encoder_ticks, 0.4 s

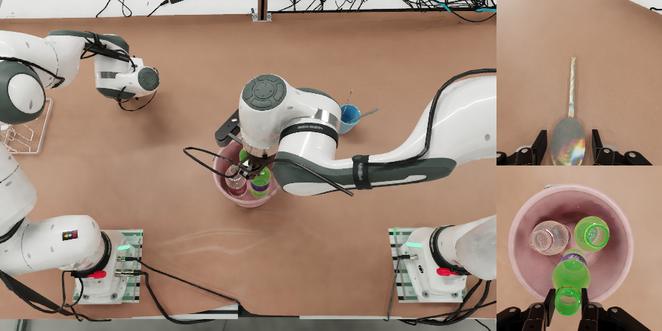R joints 21 12 52 -110 -10 116 27, 202 25 269, -2 0 -100, 76 -65 -1, 33. L joints 11 37 -19 -118 93 134 -139, 627 557 12, 40 58 -71, 82 -57 0, 54. Camera -47 49 1027, 32 1 -95, -1 -100 -2
2286,2188,2641,797,1934,3369,2350,33,2173,2465,1837,710,3101,3570,464,54

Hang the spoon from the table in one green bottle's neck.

2296,2198,2632,770,1907,3411,2365,0,2174,2459,1837,705,3101,3570,466,54
